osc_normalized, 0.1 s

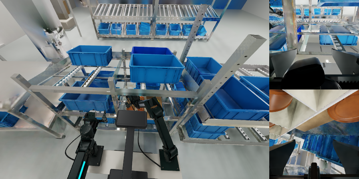R 502 37 38, 61 36 -70, -62 77 -15, 83. L 245 255 259, 100 -3 -9, 3 100 -1, 84. Camera -113 -30 951, 65 3 -76, 5 -100 0

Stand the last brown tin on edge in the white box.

[-0.006, 0.041, -0.062, -0.043, 0.049, 0.092, -1.00, 0.000, 0.000, 0.000, 0.000, 0.000, 0.000, -1.00]
